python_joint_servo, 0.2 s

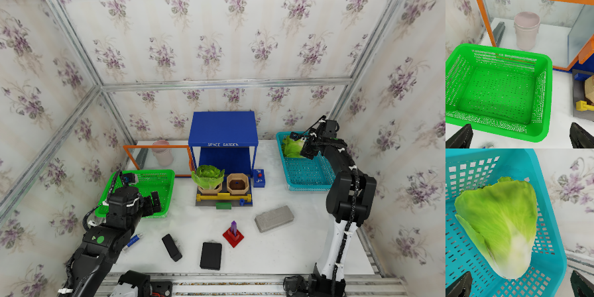R joints -11 129 111 -29 -9 -76, 589 -400 143, 70 3 -71, 66 -39 64, 95. L joints -12 47 50 -44 -19 -15, 256 302 243, 78 17 -60, 21 -98 -1, 96. Camera -60 -4 860, 66 2 -75, 0 -100 -3
right.servo_j([-0.194, 2.259, 1.940, -0.514, -0.163, -1.330])
right.gripper.move(0.095)
left.servo_j([-0.210, 0.813, 0.871, -0.762, -0.326, -0.259])
left.gripper.move(0.096)

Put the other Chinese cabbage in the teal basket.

right.servo_j([-0.151, 2.120, 1.843, -0.607, -0.196, -1.297])
right.gripper.move(0.096)
